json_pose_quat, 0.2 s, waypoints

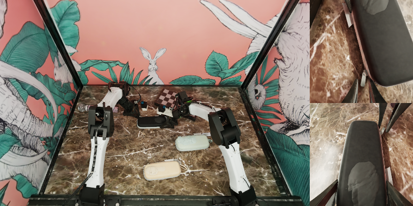R 432 17 27, -5 78 -62, 100 6 -1, 76. L 473 158 25, -10 -53 -84, -98 18 0, 18. Camera -133 55 895, 63 0 -78, 1 -100 0
{"right": {"position": [0.432, 0.017, 0.027], "rotation": [0.319, -0.619, -0.654, -0.296], "gripper": 0.076}, "left": {"position": [0.473, 0.158, 0.025], "rotation": [0.217, 0.614, -0.737, 0.180], "gripper": 0.018}}

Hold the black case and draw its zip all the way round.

{"right": {"position": [0.432, 0.017, 0.025], "rotation": [0.318, -0.623, -0.653, -0.291], "gripper": 0.064}, "left": {"position": [0.473, 0.156, 0.025], "rotation": [0.218, 0.612, -0.739, 0.181], "gripper": 0.000}}
